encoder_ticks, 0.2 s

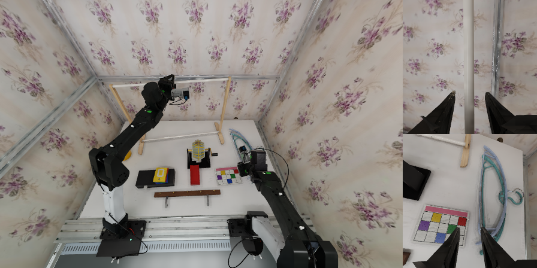R joints -2 59 34 -26 -4 -18, 284 -304 118, 64 4 -77, 24 -96 15, 36. L joints -23 120 119 10 -6 95, 589 73 451, 94 -29 17, 18 2 -98, 52. Camera -56 -60 791, 64 -2 -77, -2 -100 1
2026,2717,2434,1754,2006,1846,36,1782,3408,3404,2158,1979,3128,52

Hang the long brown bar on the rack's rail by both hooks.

2111,2729,2477,1673,2033,1834,38,1781,3405,3400,2164,1978,3128,11
